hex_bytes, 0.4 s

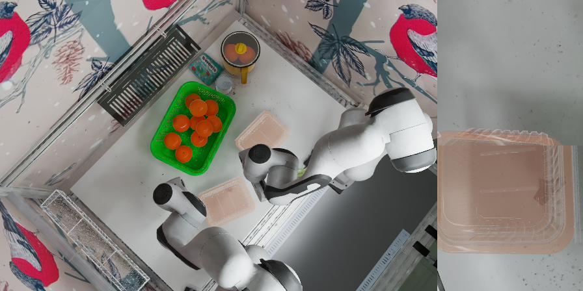R 143 1359 115, 2 97 -22, -38 21 90, 66. L -102 1360 15, 24 96 -13, -33 21 92, 64. Camera 1523, 1 98 19, 100 -1 0

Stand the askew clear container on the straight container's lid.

7BE72AAB87F47EB7A72E484F6C5AC07EE7ED7A62D8
